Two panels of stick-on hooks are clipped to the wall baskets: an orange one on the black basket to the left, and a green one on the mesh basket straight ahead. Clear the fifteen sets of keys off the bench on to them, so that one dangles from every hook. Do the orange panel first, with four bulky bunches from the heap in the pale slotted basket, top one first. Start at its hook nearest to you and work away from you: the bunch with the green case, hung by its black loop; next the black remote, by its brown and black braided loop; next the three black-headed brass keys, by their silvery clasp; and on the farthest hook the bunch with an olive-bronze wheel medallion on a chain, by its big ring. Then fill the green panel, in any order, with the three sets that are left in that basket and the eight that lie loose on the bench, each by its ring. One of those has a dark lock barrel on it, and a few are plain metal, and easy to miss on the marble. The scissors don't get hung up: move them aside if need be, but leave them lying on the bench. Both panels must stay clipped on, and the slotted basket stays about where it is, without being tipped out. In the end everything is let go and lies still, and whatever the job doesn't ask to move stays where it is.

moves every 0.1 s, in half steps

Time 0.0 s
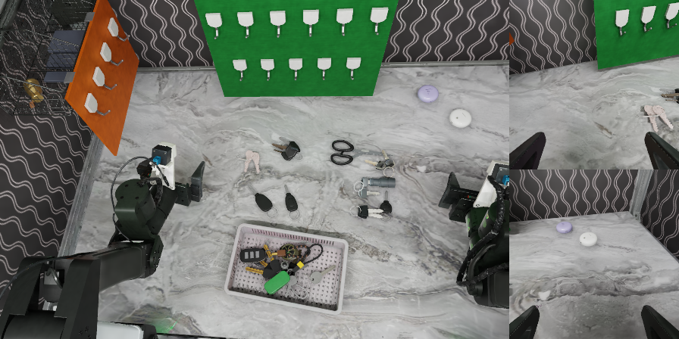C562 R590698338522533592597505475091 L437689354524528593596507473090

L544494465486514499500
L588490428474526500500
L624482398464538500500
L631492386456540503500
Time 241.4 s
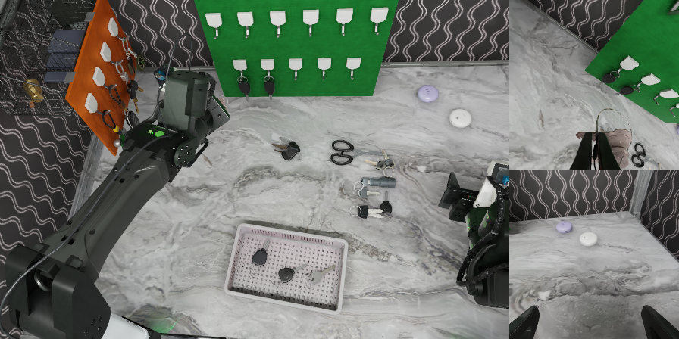C562 R590698338522533592597505475091 L455664370504562579585457529005

L503322542606538521500
L505326546601532520500
L505330548597528518500
L510354560583522511500
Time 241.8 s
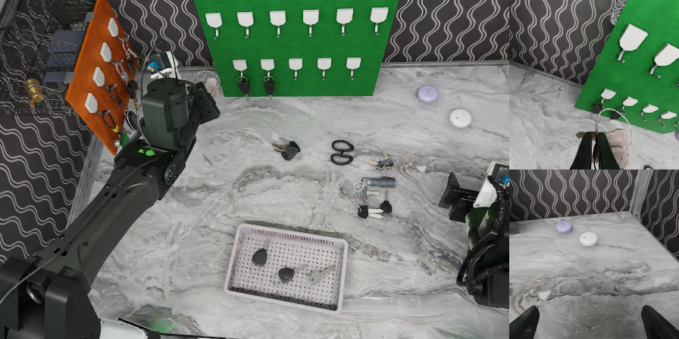C562 R590698338522533592597505475091 L452653377510535593593463504005

L516382567566518506500
L523418573550516501500
L525436573538514498500
L524430557538512494500
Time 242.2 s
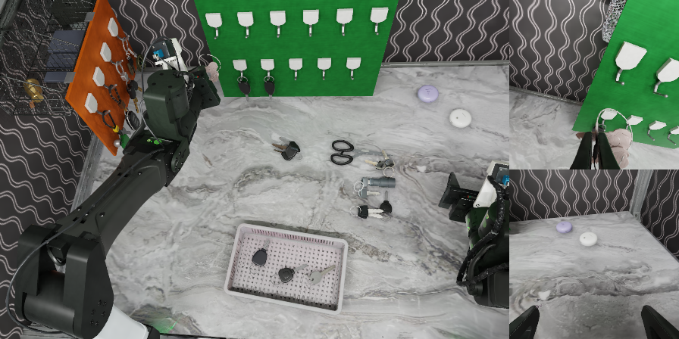C562 R590698338522533592597505475091 L453655388512527596595468498005

L523420545538510492500
L520412527538510492500
L519408515536510492500
L514408507536510492500
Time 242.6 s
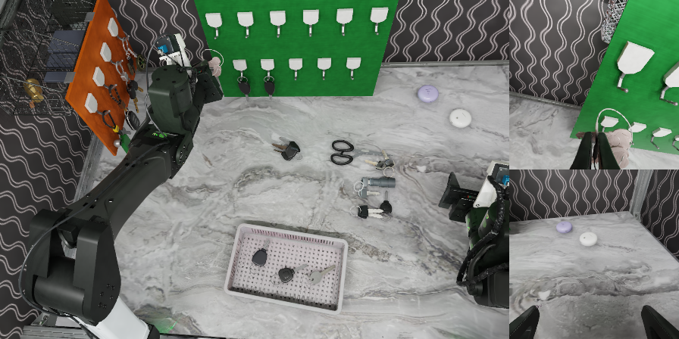C562 R590698338522533592597505475091 L453656391512526596595468497005

L514408505534508492500
L514410505534508492500
L514412505532508492500
L514414505532508492500
L514414505532508492500
L514414505532508492500
L514414505532508492500
L514414503532508492500
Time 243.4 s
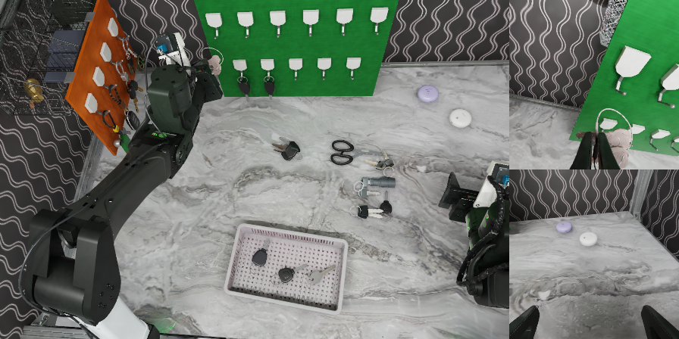C562 R590698338522533592597505475091 L453655392513524596594467496005

L514414503532508492500
L512418503530508492500
L510422503528506492500
L510424503526506492500
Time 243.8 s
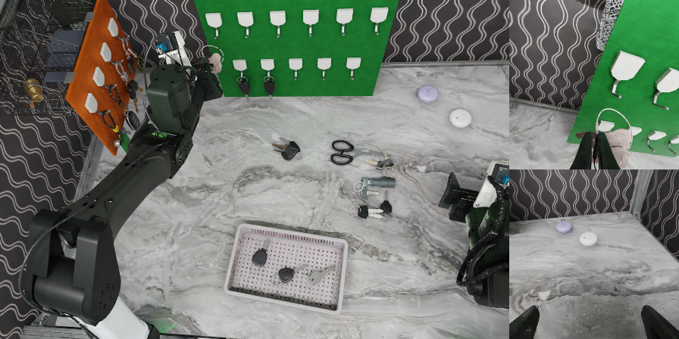C562 R590698338522533592597505475091 L454654392514522596594467494005

L510424503526506494500
L510428501526506494500
L510432501526506494500
L508432501524504495500
L508432501524504495500
L508432501524504495500
L508434501524504495500
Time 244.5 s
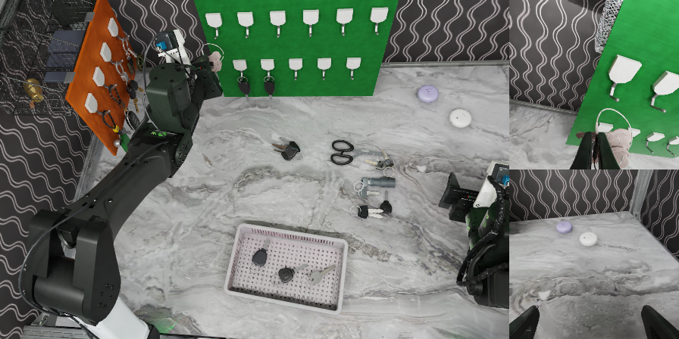C562 R590698338522533592597505475091 L454653392514521597594467493005

L508432501524504493500
L508436500524504495500
L508440500522504495500
L508440500522504495500
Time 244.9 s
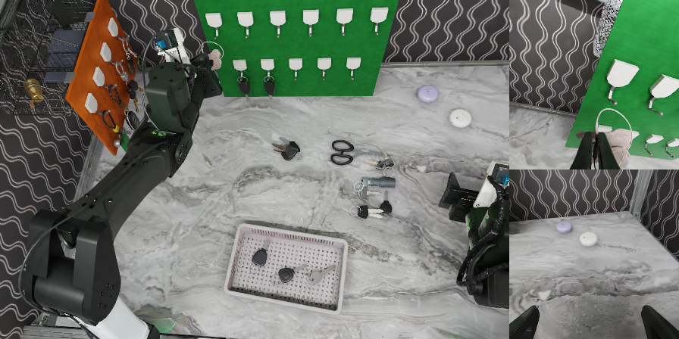C562 R590698338522533592597505475091 L454652392514520597594467493005

L508442500522504495500
L508442500522504495500
L508444500520504495500
L508444500520504495500
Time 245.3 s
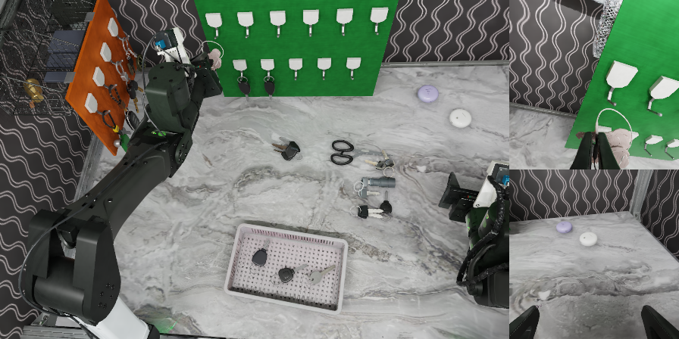C562 R590698338522533592597505475091 L454651392514520597594467493005

L508446500520504495500
L508446500520504495500
L508446500520504495500
L508446500520504495500
L508446500520504495500
L506450498518504495500
L506456498516504495500
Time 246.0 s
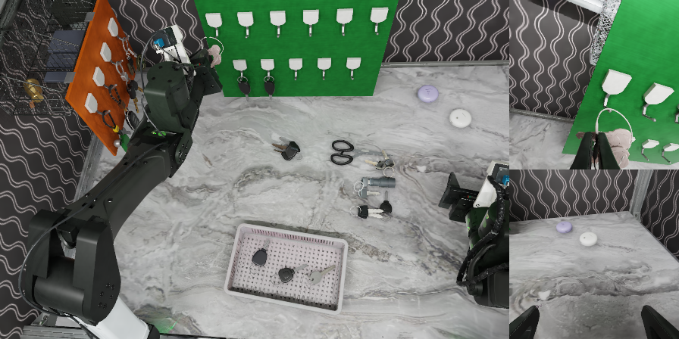C562 R590698338522533592597505475091 L455649393515515598593466491005

L504464498512502497500
L502470496508502498500
L500474496508500498500
L500476496506500498500
L500476496506500498500
L500476496506500498500
L502478496506500498500
L502482500506500498500
L504486504506502498500
L506490506506502498500
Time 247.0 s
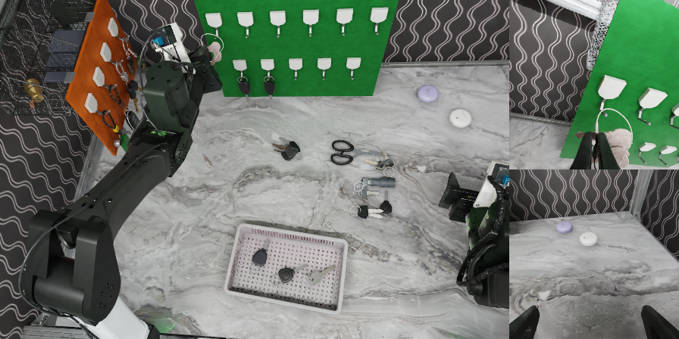C562 R590698338522533592597505475091 L455647393516513598593465489005

L507496510
L507502512
L507506510
L504508508
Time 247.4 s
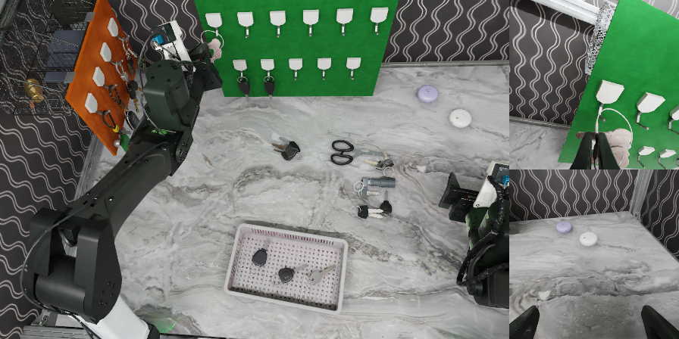C562 R590698338522533592597505475091 L455646394516511598593465489005

L504508506
L504506506
L504508506
L504508506
L504508506
L504508506
L504508506
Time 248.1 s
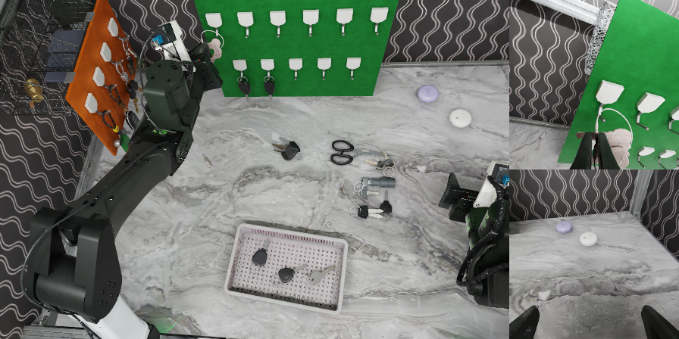C562 R590698338522533592597505475091 L455646394516511598593465489005

L504508506
L504506504
L502502502
hold
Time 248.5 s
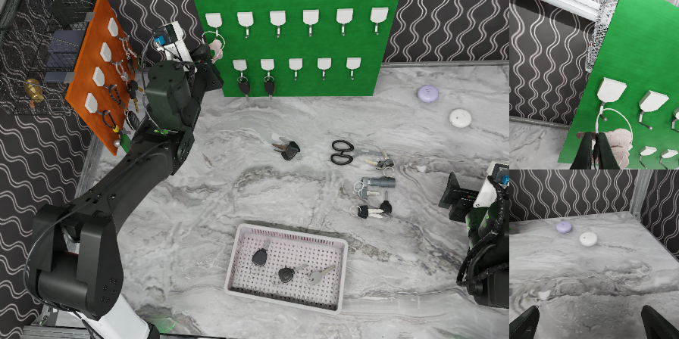C562 R590698338522533592597505475091 L456647395516511598593465489005

L502496500
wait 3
L502504502
L504508506
L504514508
L504514508
L504514508
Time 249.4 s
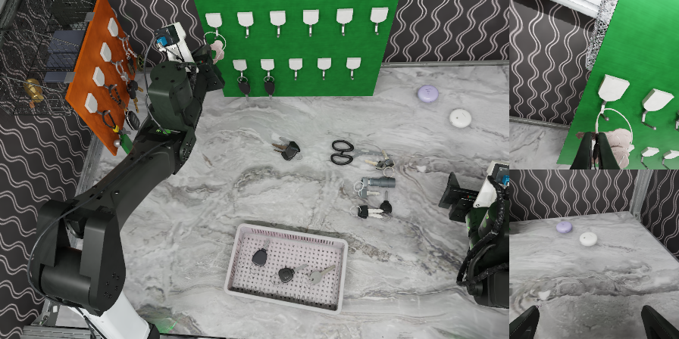C562 R590698338522533592597505475091 L456649396516511598593465489005

L504512508
L504512508
L504510506
L504510506
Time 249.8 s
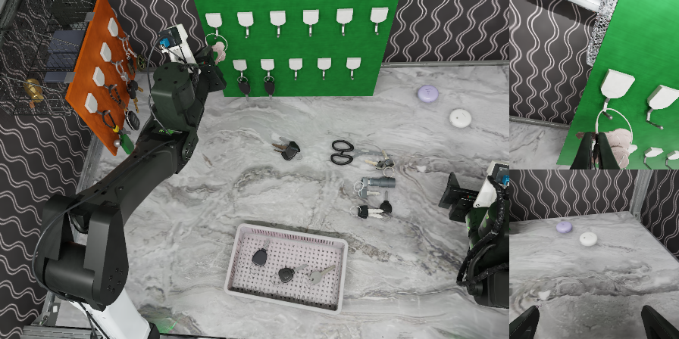C562 R590698338522533592597505475091 L456651397516511598593465489005

L502510508
L502510508
L502514508
L502514508
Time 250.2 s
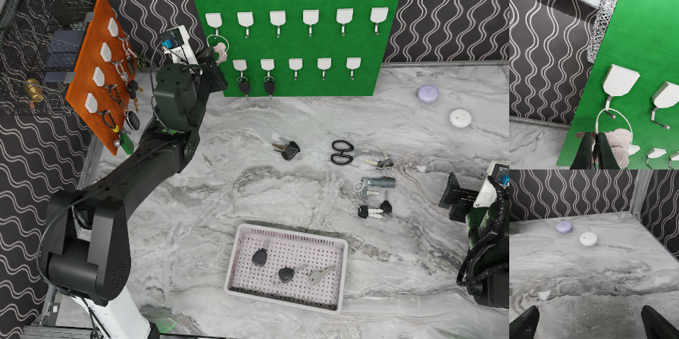C562 R590698338522533592597505475091 L457653398516511598593465488005

L502510506
L500504504
hold
hold
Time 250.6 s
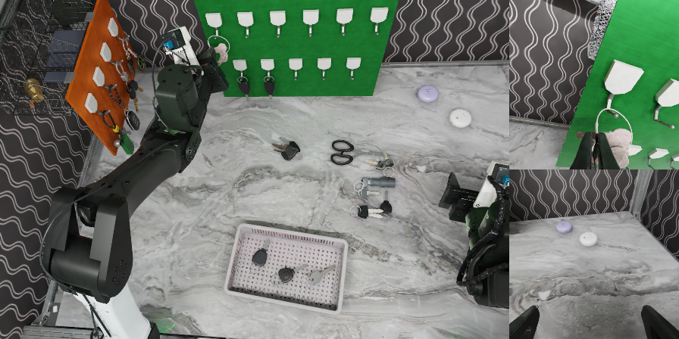C562 R590698338522533592597505475091 L457654399517511598593465488005

hold
hold
hold
L500500500500500500514
L500502500500500500514
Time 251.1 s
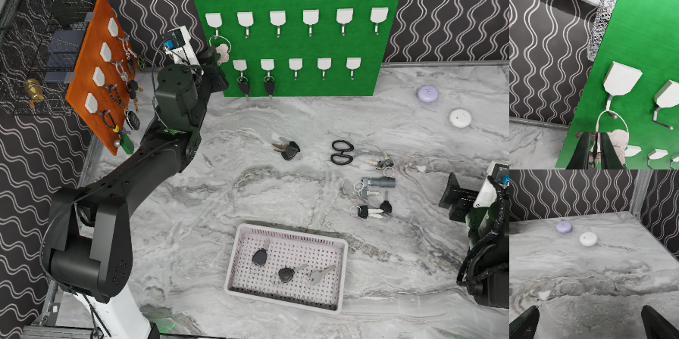C562 R590698338522533592597505475091 L457654399517510598593465488014

L500502500500500500509
L500506500
L500508500
L498510500
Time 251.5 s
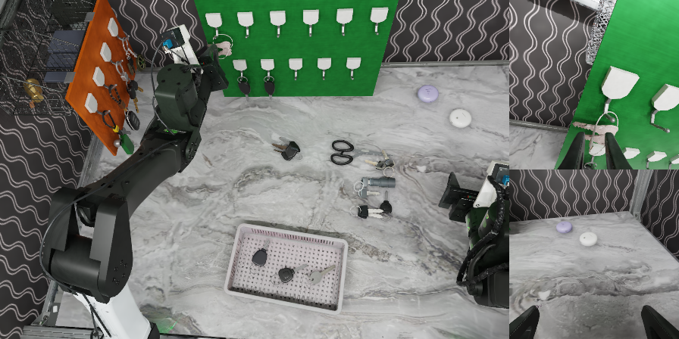C562 R590698338522533592597505475091 L457653399517509598593465487018

L498510500
L500510500
L500512500
L498512500
L498512500
L498512498
L498512498
L498512500
L498512500
L498514498
L498512500
L498512498
L498512498
L498514500
L498512498
L498512498
L498512498
L498514500
L498512498
L498512498
L498512498
L498512498
L498512500
L500512498
L498512500
L494498472
L493484446
L493478426494502506500
L497460418495504508500
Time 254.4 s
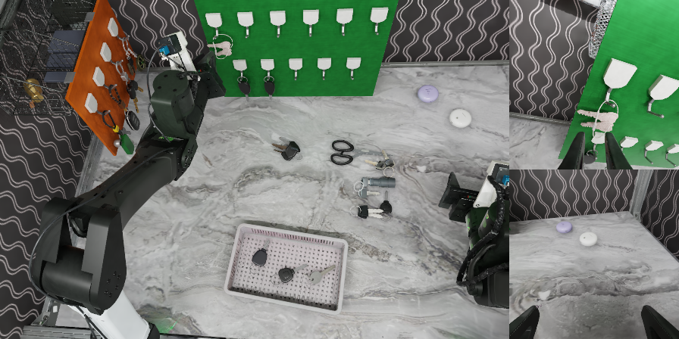C562 R590698338522533592597505475091 L455652393517511598593465488018

L514472431491512523500
L528504442482520537500
L545550457471530554500
L556576464464538566500
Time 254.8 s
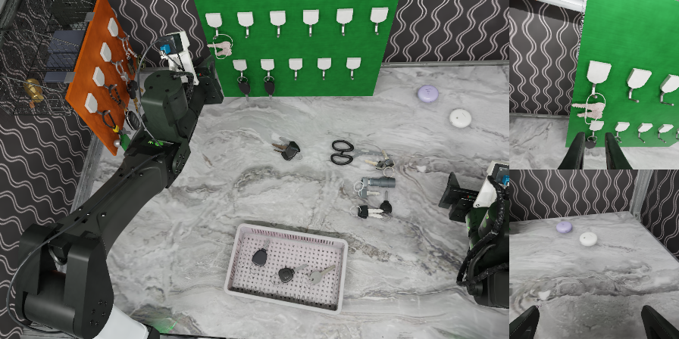C562 R590698338522533592597505475091 L458650387522519596596479482018

L560574468464546570500
L564570470468550570500
L566588472466554570500
L566608468462558570500
